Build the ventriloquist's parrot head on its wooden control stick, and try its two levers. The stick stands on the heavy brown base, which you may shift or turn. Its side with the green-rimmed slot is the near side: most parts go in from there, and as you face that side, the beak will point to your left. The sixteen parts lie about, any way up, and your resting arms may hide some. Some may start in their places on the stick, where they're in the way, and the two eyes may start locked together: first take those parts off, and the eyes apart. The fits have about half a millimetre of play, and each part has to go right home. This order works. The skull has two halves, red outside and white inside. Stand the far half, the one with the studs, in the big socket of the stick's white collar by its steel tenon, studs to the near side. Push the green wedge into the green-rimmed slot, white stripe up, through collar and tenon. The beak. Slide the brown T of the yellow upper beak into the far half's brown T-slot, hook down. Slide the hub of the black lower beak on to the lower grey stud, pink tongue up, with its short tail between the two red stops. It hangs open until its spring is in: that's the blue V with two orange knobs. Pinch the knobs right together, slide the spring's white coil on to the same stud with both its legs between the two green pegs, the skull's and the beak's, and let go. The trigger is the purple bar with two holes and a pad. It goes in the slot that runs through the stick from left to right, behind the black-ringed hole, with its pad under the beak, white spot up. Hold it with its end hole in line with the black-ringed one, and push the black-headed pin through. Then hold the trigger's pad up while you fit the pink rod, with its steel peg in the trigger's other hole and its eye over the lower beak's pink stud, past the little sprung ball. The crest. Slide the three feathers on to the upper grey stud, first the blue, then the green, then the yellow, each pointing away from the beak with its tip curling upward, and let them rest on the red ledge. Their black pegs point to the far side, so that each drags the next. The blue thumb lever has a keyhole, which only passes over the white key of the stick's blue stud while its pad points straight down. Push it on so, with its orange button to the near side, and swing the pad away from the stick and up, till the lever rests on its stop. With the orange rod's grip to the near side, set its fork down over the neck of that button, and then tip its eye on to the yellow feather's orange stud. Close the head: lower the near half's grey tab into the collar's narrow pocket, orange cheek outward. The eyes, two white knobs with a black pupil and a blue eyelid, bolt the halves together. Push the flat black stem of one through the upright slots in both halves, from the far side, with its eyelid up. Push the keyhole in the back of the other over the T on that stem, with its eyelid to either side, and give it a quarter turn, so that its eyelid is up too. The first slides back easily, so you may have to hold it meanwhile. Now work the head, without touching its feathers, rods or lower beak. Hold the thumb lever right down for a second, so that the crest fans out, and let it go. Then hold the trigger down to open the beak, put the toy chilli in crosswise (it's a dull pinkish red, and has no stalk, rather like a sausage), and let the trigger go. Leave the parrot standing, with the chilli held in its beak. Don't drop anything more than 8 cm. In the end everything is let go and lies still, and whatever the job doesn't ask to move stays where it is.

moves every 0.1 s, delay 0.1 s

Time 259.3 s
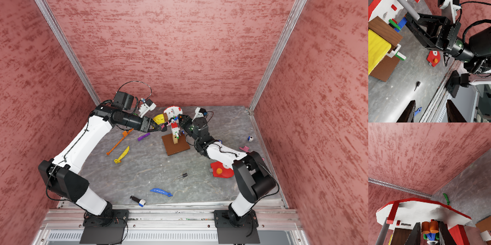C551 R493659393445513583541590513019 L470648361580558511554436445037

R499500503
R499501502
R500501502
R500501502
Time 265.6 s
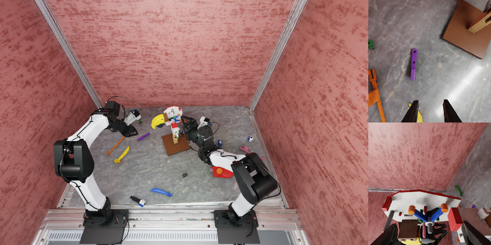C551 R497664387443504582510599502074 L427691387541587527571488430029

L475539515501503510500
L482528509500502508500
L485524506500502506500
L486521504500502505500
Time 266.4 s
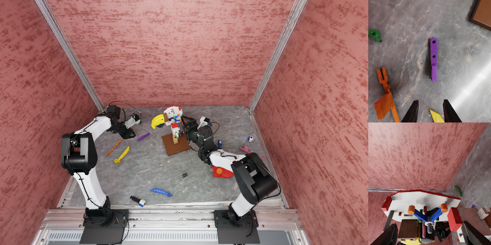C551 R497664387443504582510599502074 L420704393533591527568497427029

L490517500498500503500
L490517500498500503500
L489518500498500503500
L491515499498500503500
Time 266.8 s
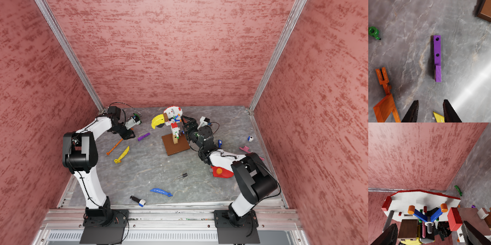C551 R497664387443504582510599502074 L418707394531591527568499426029

L492513498498500502500
L494511497498500502500
L494510496497499502500
L494510496497499502500
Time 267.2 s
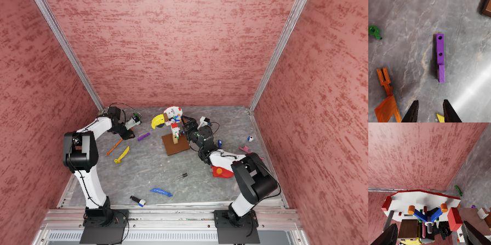C551 R497664387443504582510599502074 L417708394530591527567500426029

L494510496497499501500
L495508496
L497505497
L499502498
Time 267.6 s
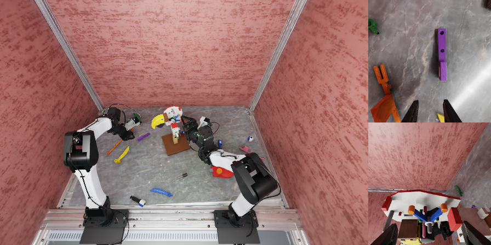C551 R497664387443504582510599502074 L416710394529592526568499426029

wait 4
L507499499
L512500498501500500500
L514500497
L515497499
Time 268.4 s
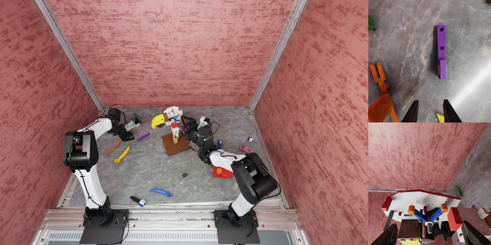C551 R497664387443504582510599502074 L417712392529593524568498426029

L514492503503500500500
L512489505504499500500
L512489504505499500500
L512489503504499500500
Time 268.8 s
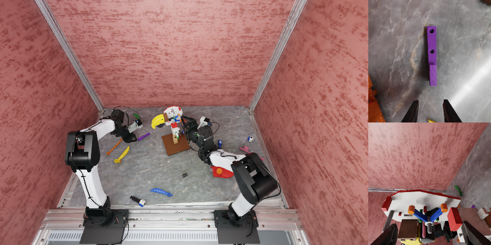C551 R497664387443504582510599502074 L420714391529593523567498426029

L510488503504499500500
L507485506505498500500
L504485506505498499500
L503485506505498499500
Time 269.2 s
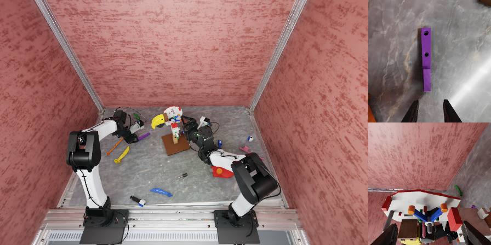C551 R497664387443504582510599502074 L422715391528593522566497425029

L503484505505499499500
L503484505505499499500
L503486505504499500500
L503490504503500500500
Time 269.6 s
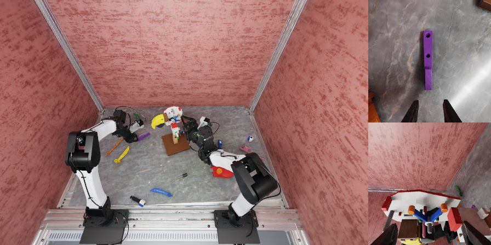C551 R497664387443504582510599502074 L422713391528593525567499426029

L503497502
hold
hold
hold
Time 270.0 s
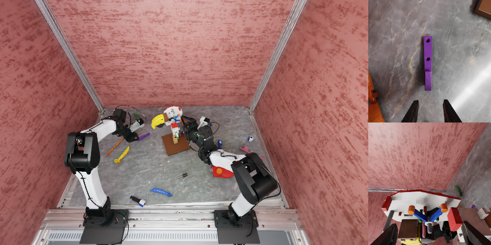C551 R497664387443504582510599502074 L423711392528592526567500426029

L501507504
L503513507501500500500
L503514506
L504520505
L503525503498500501500
L503528501
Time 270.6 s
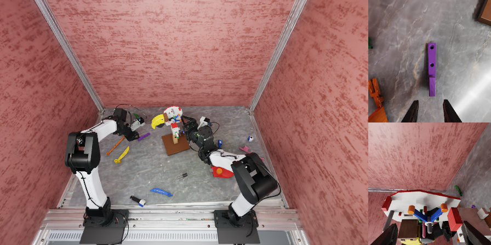C551 R497664387443504582510599502074 L424711395529591530567504426029

L502526499497500501500
L502524499497499500500
L501524499497499500500
L502525499496500500500
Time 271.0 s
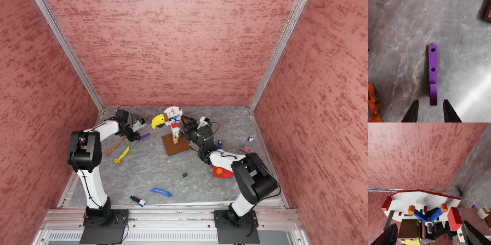C551 R497664387443504582510599502074 L425714396528591531567505426029

L502526498496500500500
L502523497496500500500
L501519497496500500500
L501517496496500500500
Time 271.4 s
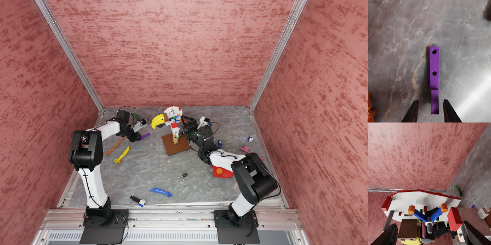C551 R497664387443504582510599502074 L425716397528591531568504426029

L500517495496500501500
L500517495496500501500
L500517495496500500500
L500515495496500500500
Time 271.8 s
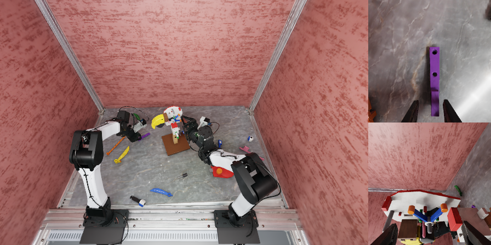C551 R497664387443504582510599502074 L425717397528591531568505426029

L500510496
L500504498
hold
L500500499500500500472
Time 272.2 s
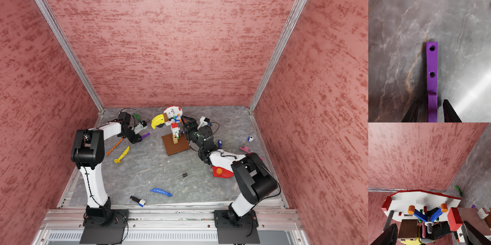C551 R497664387443504582510599502074 L425721396528592528568502426029

L500500499500500500472
L500500499500500500489
L500499500500500500492
L500499500500500500492
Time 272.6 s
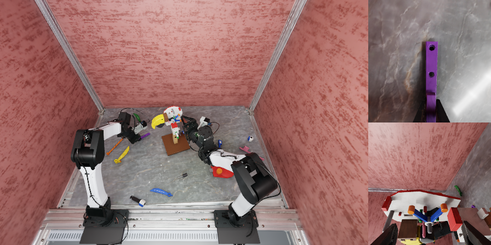C551 R497664387443504582510599502074 L425721396528592528568502426010

L500499500500500500492
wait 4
R500504495497496499460 L502487495502501501492
R499508489493492498460 L503476490503501501492
R498512483490489497476 L505465486511501504492
R499513480488488497500 L507455486519501506492
